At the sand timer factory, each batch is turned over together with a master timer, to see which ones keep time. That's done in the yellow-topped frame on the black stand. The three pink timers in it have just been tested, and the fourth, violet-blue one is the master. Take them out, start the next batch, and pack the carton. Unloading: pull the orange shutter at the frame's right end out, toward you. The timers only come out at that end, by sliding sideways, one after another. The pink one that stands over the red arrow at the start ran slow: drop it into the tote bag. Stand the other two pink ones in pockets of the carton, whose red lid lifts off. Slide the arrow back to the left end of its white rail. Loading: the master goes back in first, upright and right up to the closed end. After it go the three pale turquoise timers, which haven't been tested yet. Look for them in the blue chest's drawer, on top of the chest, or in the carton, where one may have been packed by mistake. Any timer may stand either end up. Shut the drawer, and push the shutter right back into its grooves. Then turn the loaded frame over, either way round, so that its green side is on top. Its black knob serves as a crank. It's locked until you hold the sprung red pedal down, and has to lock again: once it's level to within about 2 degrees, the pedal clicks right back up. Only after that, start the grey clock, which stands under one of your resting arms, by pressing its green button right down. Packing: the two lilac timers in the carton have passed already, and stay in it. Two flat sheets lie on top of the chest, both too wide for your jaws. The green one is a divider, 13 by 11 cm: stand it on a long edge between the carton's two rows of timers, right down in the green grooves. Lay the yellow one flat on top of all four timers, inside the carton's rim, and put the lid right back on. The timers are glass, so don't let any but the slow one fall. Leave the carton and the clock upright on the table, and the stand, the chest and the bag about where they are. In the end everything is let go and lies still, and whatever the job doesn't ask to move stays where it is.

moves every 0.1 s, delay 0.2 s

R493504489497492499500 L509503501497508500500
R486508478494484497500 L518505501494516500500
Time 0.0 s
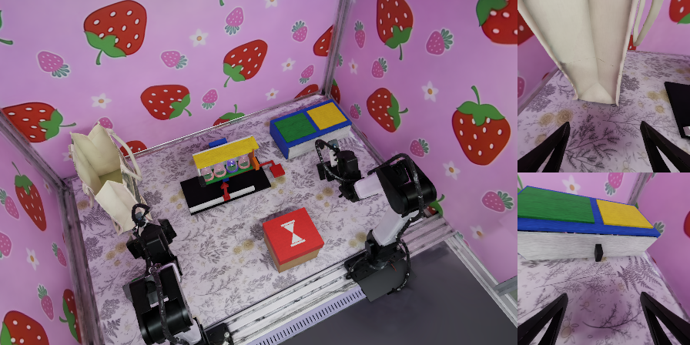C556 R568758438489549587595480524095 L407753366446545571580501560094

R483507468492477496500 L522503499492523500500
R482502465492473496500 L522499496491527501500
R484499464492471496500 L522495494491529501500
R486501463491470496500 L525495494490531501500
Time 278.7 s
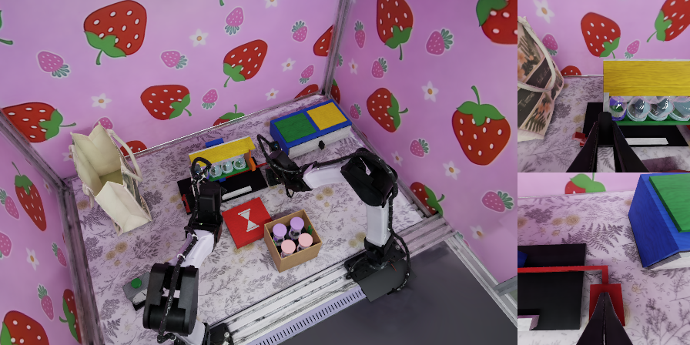C556 R512761429472568568594503535000 L451728396466535587593500536018

R507516493496499497500 L502481505
R507515493496499497500 L505471505
R507513493496499497500 L511459507503500499490
R506512493496499496500 L517447509506501499490
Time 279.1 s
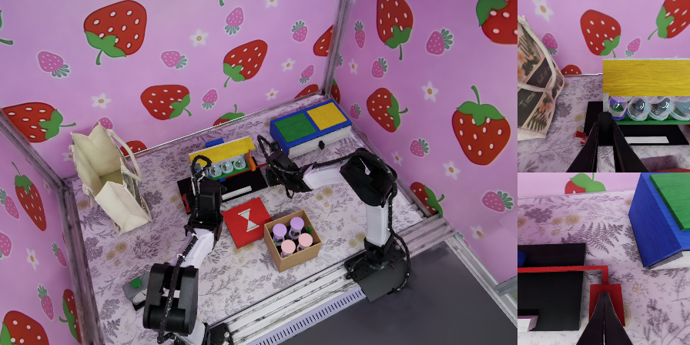C556 R512762429472567568593503535000 L451728396465538586593502537018

R505510494497499496500 L526441513508500498490
R505508495497499497500 L535439517510501496490
R505508496497500497500 L533452516511502495490
R509499492495500495500 L539463519511502493490
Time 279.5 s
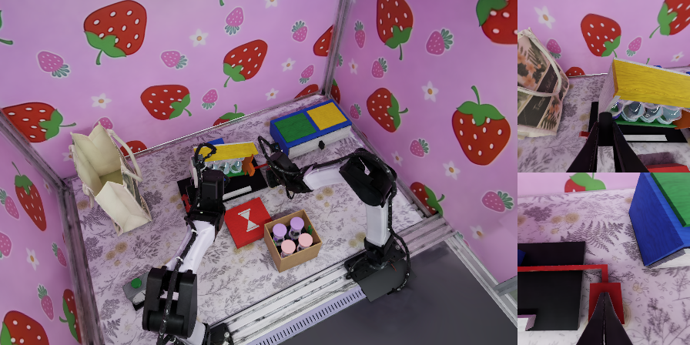C556 R513762429472567568593503536000 L453719397462541583592509538018

R513489487492500493500 L537480518506500495490
R514487487492501492500 L530488515503500497490
R514474493492505498500 L532494516502499497490
R509460503494509505500 L535499516
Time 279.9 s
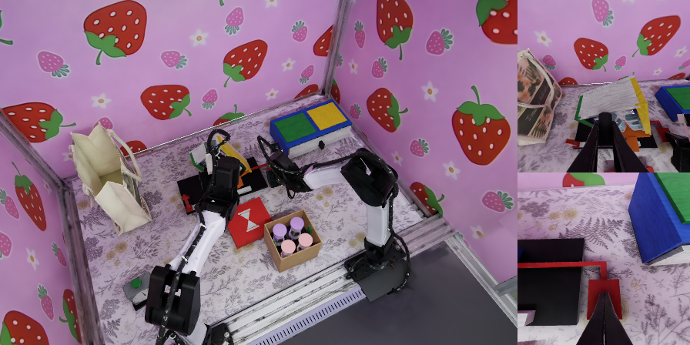C556 R514762427474571565593501536000 L465707401466535587593502536018

R504457507496509508500 L530501515
R501451522499511512500 L526507514
R496444538502513517500 L525510512
R488441541507511518500 L518509510
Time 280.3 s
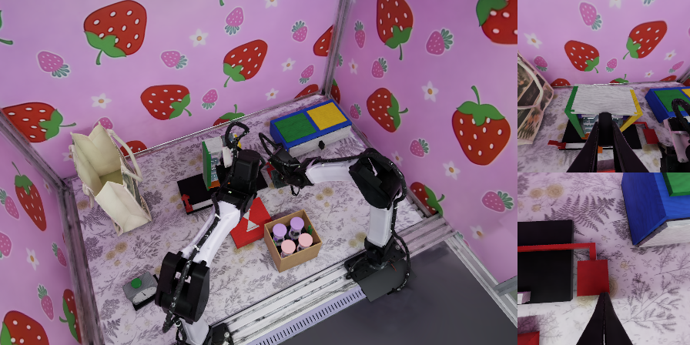C556 R520762422483582555595500531000 L475705406466535587593501536018

R486439546508512520500 L521511511
R485450534509508516500 L513508508
R486450542508511517500 L518514510
R489450551508514518500 L520518510
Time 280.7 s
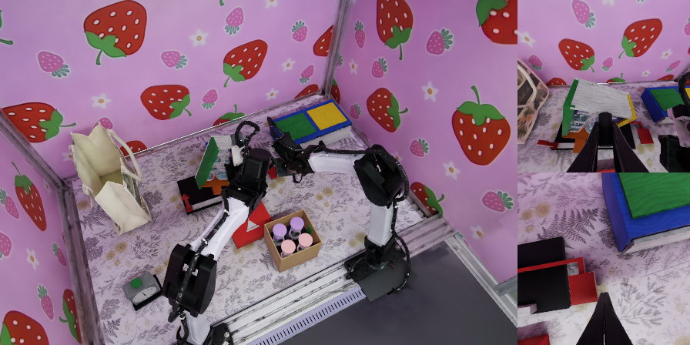C556 R523756429483584552598507520000 L482707408466535587593502536018

R491448560507516519500 L523523512
R493447563507518520500 L523528512
R494448562506519520500 L520531511
R493452554507517518500 L516528509
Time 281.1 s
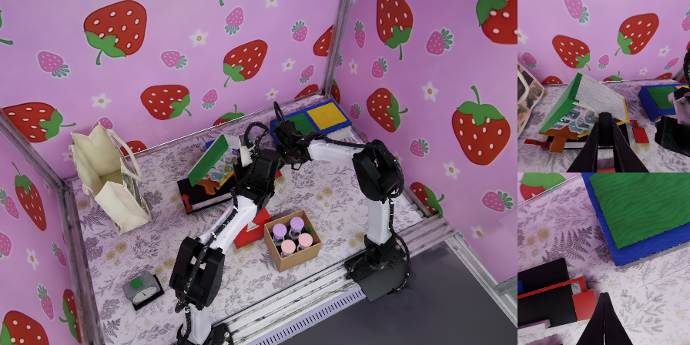C556 R523752439483585550599515507000 L487712410466535587593502536018

R494455554506518519500 L512529507
R496456556505520520500 L510531507
R494457549507516517500 L508526506501500497490
R496459549507518518500 L506527505501500497490
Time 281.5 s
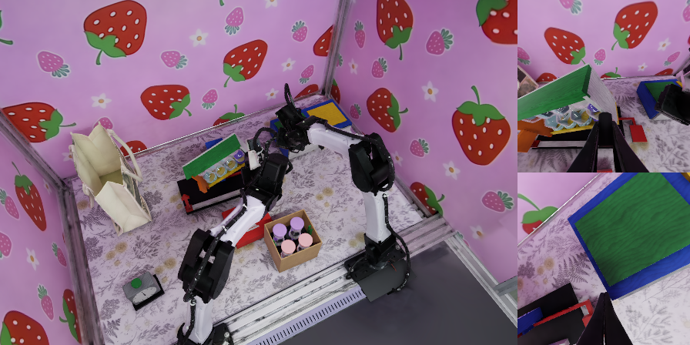C556 R524748451483586549596525488000 L492719412465535587593503536018

R497460547506520519500 L504528504502500497490
R496461552505523521500 L503528504502501497490
R499462554505525521500 L502528503
R501465550504526521500 L501521503
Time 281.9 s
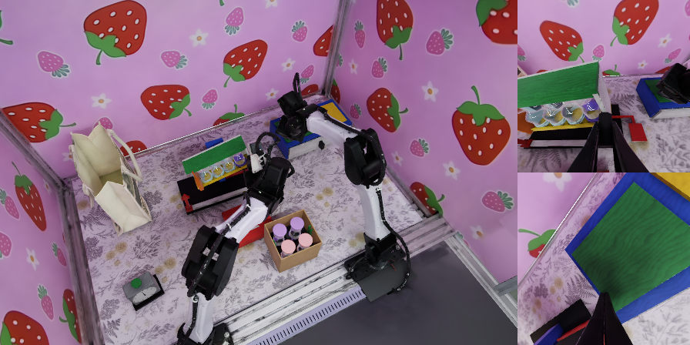C556 R525747461483587546589534469000 L493724413465534587593502536018

R500467545504526521500 L500516502
R499469541504525521500 L500512502
R499470539504525522500 L500511502
R498471538505525521500 L500510502
